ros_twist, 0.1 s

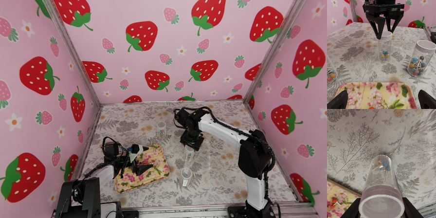R 294 -61 121, -3 1 -100, -57 -82 1, 56. L 243 160 133, 26 -94 -22, -96 -27 1, 93. Camera -104 77 866, 68 0 -74, -3 -100 -2

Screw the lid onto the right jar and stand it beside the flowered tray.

right_twist: {linear: {x: 0.000, y: 0.000, z: 0.000}, angular: {x: 0.02, y: 0.00, z: -0.04}}
right_gripper: {position: 0.014}
left_twist: {linear: {x: 0.005, y: -0.003, z: 0.001}, angular: {x: 0.02, y: -0.03, z: 0.01}}
left_gripper: {position: 0.095}
